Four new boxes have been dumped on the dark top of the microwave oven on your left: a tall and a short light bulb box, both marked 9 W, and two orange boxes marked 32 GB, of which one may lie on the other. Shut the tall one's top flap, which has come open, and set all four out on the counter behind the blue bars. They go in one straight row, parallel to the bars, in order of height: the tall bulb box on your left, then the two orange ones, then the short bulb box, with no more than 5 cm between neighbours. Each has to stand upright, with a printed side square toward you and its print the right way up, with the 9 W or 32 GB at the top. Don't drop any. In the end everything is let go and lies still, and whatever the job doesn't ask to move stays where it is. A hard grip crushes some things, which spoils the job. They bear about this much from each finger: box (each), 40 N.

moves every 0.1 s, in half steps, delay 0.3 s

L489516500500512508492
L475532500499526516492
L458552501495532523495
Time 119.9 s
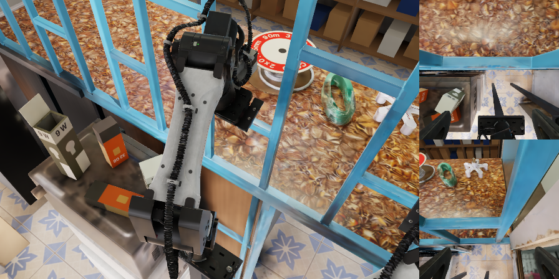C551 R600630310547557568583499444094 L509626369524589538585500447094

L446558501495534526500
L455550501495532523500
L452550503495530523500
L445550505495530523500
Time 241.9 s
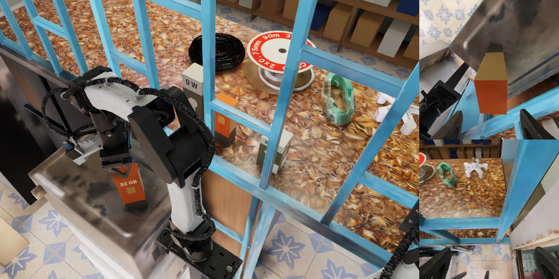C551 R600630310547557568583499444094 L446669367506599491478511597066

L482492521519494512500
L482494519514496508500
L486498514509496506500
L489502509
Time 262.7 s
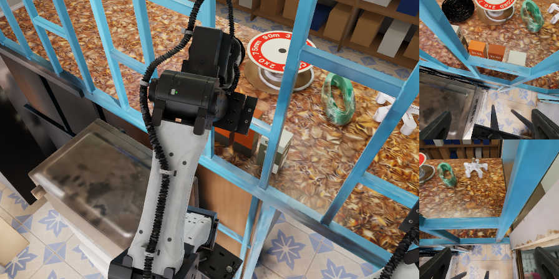C551 R600630310547557568583499444094 L504616361521573564595501468093

hold
hold
hold
hold
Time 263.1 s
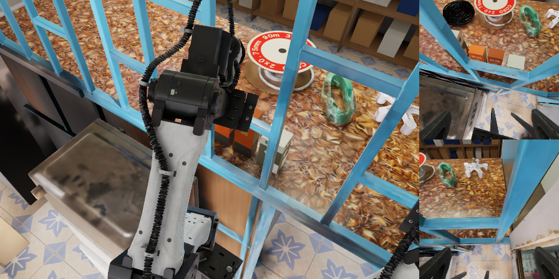C551 R600630310547557568583499444094 L505614362522571566595501467093

hold
hold
hold
hold
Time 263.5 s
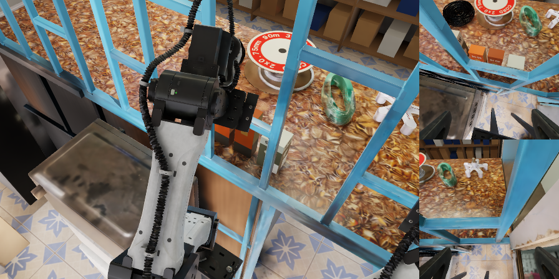C551 R600630310547557568583499444094 L505614362522571566595501467093

hold
hold
hold
hold
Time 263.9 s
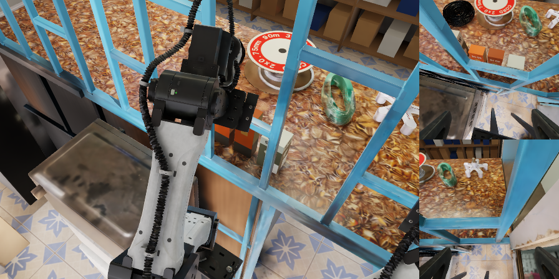C551 R600630310547557568583499444094 L505614362522571566595501467093

hold
hold
hold
hold
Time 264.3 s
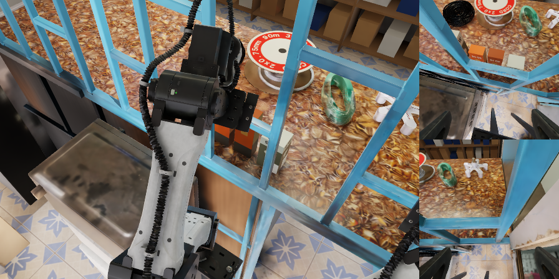C551 R600630310547557568583499444094 L505614362522571566595501467093

done
